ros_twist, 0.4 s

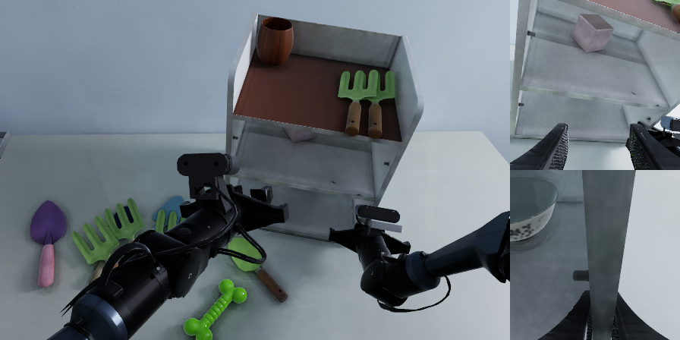R 364 -161 68, 87 -23 -43, -25 -97 1, 11. L 275 114 283, 78 -51 -38, -37 -85 38, 46. Camera -111 182 728, 70 -12 -71, -9 -99 8

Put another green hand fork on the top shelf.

right_twist: {linear: {x: 0.000, y: 0.000, z: 0.000}, angular: {x: 0.00, y: 0.00, z: 0.00}}
right_gripper: {position: 0.000}
left_twist: {linear: {x: -0.013, y: 0.229, z: -0.143}, angular: {x: 0.21, y: -0.20, z: 0.71}}
left_gripper: {position: 0.046}
